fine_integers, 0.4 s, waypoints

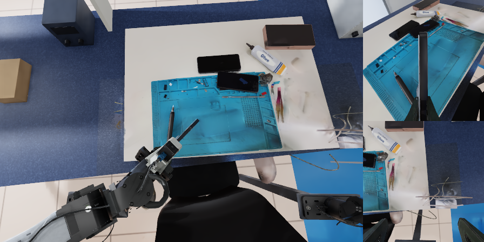R 280 -443 297, 45 2 -89, 1 -100 -1, 92. L 192 138 141, 65 -56 -52, -69 -72 -9, 11. Camera 162 109 619, 21 1 -98, 1 -100 0
27982,-44264,29666,-30438,-172,-7229,9220,19189,13840,14135,22970,-9947,13496,1074

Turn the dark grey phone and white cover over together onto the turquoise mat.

27992,-44258,29681,-30433,-168,-7242,9220,18144,7279,14172,23246,-14297,18555,0
